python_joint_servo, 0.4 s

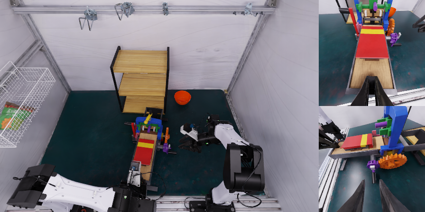R joints -4 90 55 -56 -60 -81, 261 -178 128, 6 86 -51, 97 -16 -16, 32. L joints -96 90 56 -50 -55 -84, 112 22 120, 81 -13 -57, -15 -99 1, 12. Camera -139 -67 873, 66 0 -75, -1 -100 0
right.servo_j([-0.075, 1.565, 0.959, -0.986, -1.040, -1.411])
right.gripper.move(0.032)
left.servo_j([-1.670, 1.564, 0.970, -0.879, -0.956, -1.473])
left.gripper.move(0.012)

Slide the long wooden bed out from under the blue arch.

right.gripper.move(0.034)
left.servo_j([-1.671, 1.566, 0.970, -0.881, -0.959, -1.477])
